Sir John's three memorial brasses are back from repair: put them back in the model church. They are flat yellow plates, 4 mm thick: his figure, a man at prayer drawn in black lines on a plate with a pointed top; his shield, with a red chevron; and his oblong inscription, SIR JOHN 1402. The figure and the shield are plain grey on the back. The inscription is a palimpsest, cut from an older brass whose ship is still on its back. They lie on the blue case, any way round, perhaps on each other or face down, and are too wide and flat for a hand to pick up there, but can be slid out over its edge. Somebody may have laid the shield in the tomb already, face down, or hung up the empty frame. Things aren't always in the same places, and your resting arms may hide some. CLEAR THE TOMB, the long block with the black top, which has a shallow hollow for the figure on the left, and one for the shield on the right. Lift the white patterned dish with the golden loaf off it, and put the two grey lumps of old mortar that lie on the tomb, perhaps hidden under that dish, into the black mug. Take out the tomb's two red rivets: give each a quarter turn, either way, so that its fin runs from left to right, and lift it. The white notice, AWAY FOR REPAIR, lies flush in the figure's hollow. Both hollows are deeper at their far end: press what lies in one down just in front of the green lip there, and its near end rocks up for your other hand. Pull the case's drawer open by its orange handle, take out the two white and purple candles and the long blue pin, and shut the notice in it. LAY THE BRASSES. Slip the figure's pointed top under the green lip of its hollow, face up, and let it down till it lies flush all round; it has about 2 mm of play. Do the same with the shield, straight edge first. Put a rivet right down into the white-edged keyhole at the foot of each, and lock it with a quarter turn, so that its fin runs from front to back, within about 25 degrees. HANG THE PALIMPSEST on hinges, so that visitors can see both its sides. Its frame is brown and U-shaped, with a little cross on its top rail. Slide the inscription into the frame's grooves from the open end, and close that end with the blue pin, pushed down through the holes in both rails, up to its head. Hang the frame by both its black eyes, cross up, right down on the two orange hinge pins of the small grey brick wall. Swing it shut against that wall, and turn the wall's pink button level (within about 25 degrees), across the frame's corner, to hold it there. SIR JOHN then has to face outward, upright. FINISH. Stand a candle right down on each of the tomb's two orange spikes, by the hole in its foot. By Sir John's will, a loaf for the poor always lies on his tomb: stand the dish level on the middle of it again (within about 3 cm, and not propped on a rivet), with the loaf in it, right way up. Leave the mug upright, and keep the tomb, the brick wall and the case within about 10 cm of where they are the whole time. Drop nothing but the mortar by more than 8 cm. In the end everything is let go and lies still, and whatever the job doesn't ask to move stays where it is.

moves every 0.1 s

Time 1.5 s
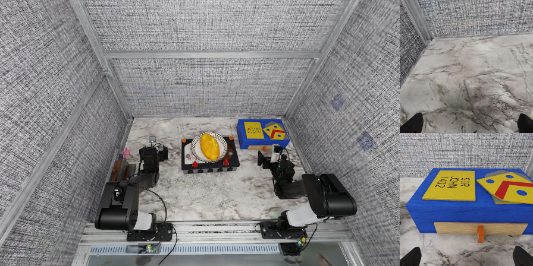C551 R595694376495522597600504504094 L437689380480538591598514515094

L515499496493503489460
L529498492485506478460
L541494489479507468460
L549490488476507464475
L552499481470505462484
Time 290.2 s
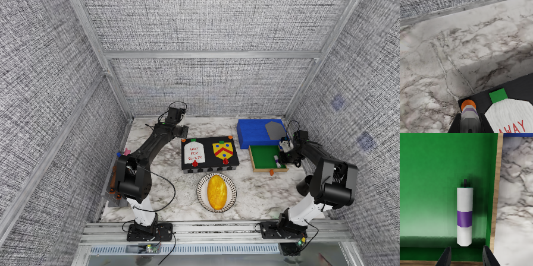C551 R617708367497597526600503501033 L476677399517578561596500474018

L501510502
L501511501
L501510501
L501510500
L501511500
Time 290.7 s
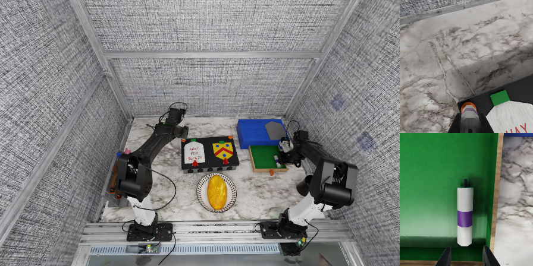C551 R617708367497597526600503501033 L476679400517578560596500474018

L501514499501500500490
L501515499
L501514499
L501508500
L501504500
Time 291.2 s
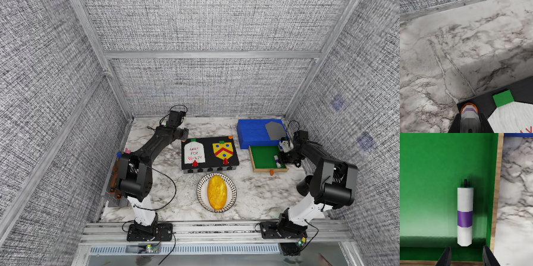C551 R617708367497597526600503501033 L476682400517578561597500474018

L501504499
L501505499
L501505499
L501504499
L500500500
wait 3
L500500500500500500518
L500500500500500500518
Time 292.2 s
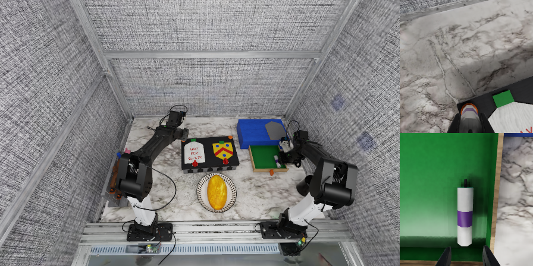C551 R617708367497597526600503501033 L476682400517577561597500474027

L500500500500500500516
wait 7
R499509502
R499516504500501500500
R498521506
R499521508500502499500
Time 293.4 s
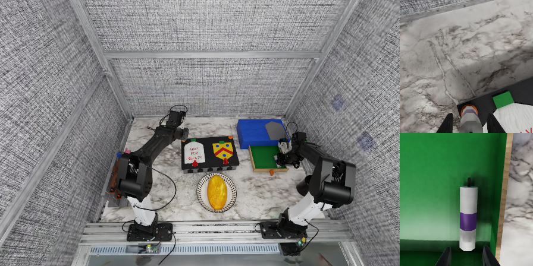C551 R616712367496597525600504501033 L476682400517577561597500474035

R501517508
R502514508501502499500
R504512508501502498500
R504513507
R504514506
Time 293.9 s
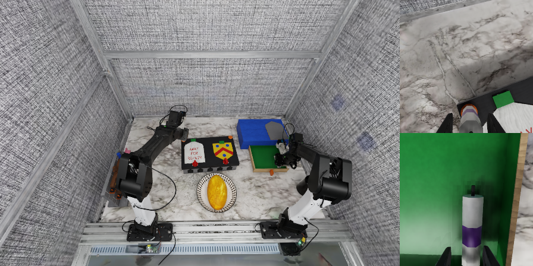C551 R615715369496597525600504501033 L476682400517577561597500474035

R504514505
R504513504
R504510503
R505507503
R505506503
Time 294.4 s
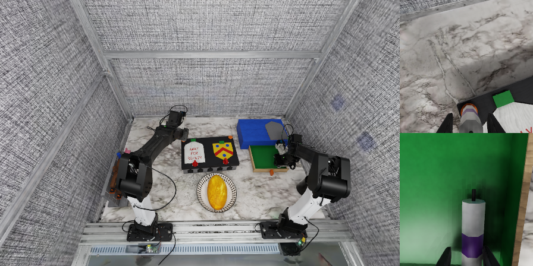C551 R615718369496597526600504501033 L476682400517578561597500474035

R504505503
R504505502
R503502501
R502500501
hold
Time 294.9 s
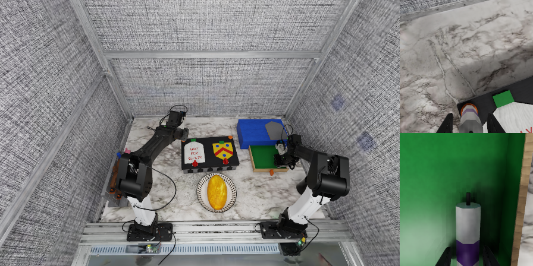C551 R616719370498597525600502500033 L476682400517578561597500474035

hold
hold
R500500500500500501467
R500500500500500501467
R500500500500500501483
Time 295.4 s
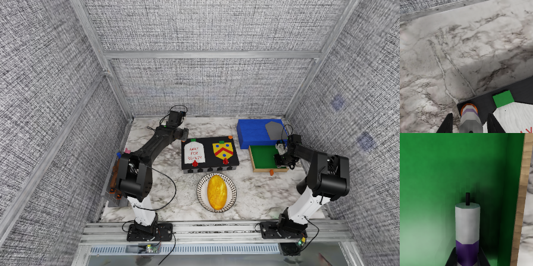C551 R616719370498597525600502500019 L476682400517578561597500474035

R499500500500500501482
R499500500500500501482
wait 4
R499486500 L498489493
R499472500 L496479486
R500459500 L494468480
R500449501 L494456477
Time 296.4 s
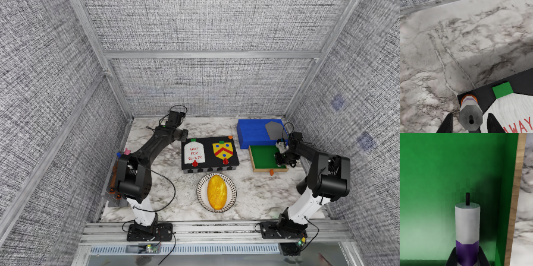C551 R616714370497597524600503500019 L475681396516580558597500474035

R486452505506493501490 L508452480507497491505
R472461508508485504490 L524455484511495484505
R458469510510478507490 L538460487513493476506
R450470515512473508490 L547465488514493472500
R445463519516469508490 L555464490514493466500
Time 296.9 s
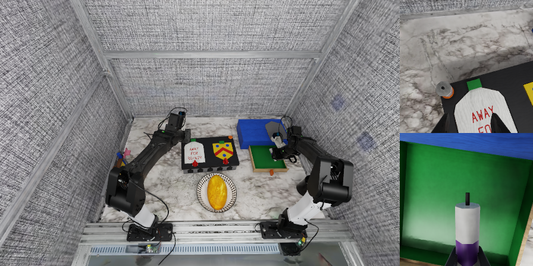C551 R605704374485594529598510518019 L483671389525571566597485480042

R440457522519467509490 L559458492515493461500
R437453522521465510490 L564455492514494457500
R435452521522465510490 L568453491513496454500
R434451518522465510490 L569455491511499454500
R433450517523466510490 L570457489508501455500
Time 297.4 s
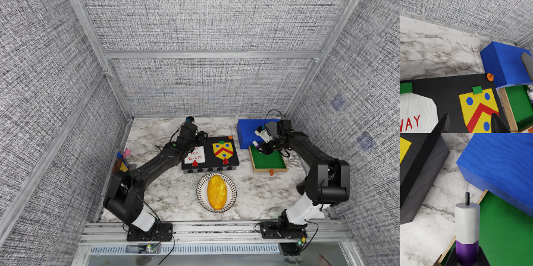C551 R580693380459585534580516558019 L506666384547548574583447482042

R432449515523467510490 L570461488505504459500
R433449512523468510490 L571469488502506462500
R433451509522469510490 L549480493501505473500
R434453507521470510490 L527486497501503482500
R434455505519471510490 L511484499503501489500
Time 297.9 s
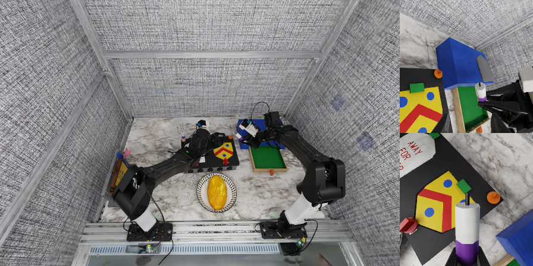C551 R554677384437571531551508586019 L526661380564530570561424478042

R435457503518472509490 L505482501504500492500
R455468501513481507490 L504486500503500494500
R475478500509489505490 L504489500503500496500
R491487500506495503490 L503491499503500497500
R497490503505497502490 L502494499
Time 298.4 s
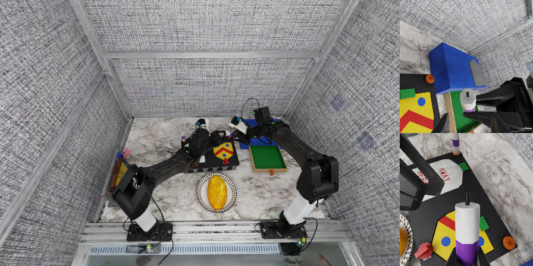C551 R540670383427564525534502594019 L526658381565525572556421476042

R497490503505497502490 L501497499
R497490503505497502490
R498491503505498501490
R499493503504499501490
R500495502
